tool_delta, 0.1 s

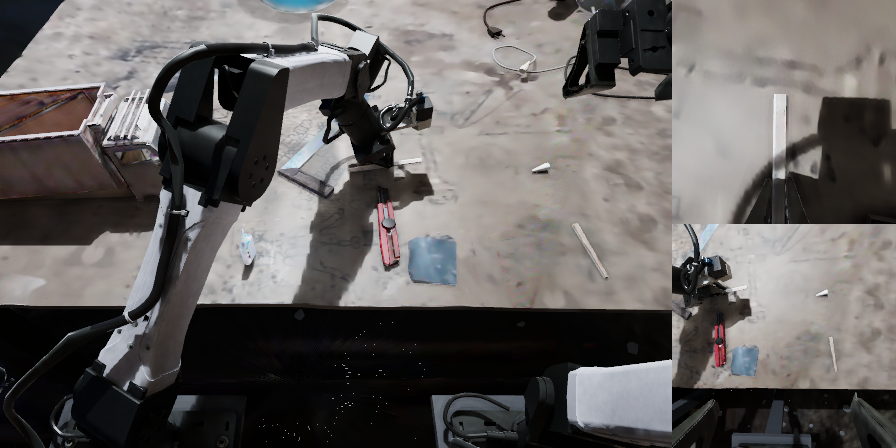R 285 247 349, -2 89 46, 100 2 -1, 92. L 97 541 541, 49 86 10, 19 0 -98, 8. Camera 557, 0 81 59, 100 0 0

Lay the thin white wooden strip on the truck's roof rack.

R500500500 L506503485499499499492
